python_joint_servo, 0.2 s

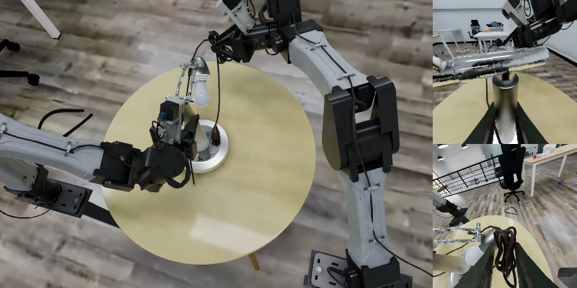R joints 31 134 115 -17 -55 -16, 436 20 196, -3 94 -34, 97 -6 -24, 34. L joints -78 103 58 8 -67 -33, 236 35 170, 97 -12 -24, -13 -99 -2, 31. Camera -61 -193 774, 37 22 -90, 27 -95 -13
right.servo_j([0.538, 2.332, 1.999, -0.301, -0.963, -0.281])
right.gripper.move(0.034)
left.servo_j([-1.364, 1.797, 1.009, 0.145, -1.167, -0.579])
left.gripper.move(0.031)

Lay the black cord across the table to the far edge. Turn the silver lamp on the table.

right.servo_j([0.523, 2.326, 2.046, -0.376, -0.901, -0.487])
right.gripper.move(0.006)
left.servo_j([-1.384, 1.718, 0.980, 0.271, -1.072, -0.397])
left.gripper.move(0.017)
